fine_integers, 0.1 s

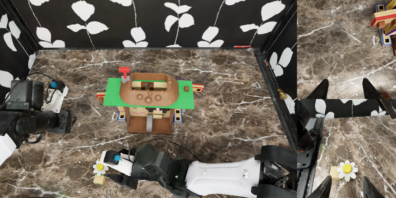R 136 127 101, 15 89 -42, 98 -17 -3, 50. L 280 282 145, 49 -8 -87, -17 -98 -1, 56. Camera 1 5 712, 53 1 -85, 0 -100 -1
13638,12696,10065,-16830,-13848,-10450,4990,27955,28242,14512,29857,-2634,7973,5623

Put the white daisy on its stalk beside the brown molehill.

13912,13530,11289,-16485,-13765,-10930,5018,27953,28241,14509,29865,-2628,7967,5716
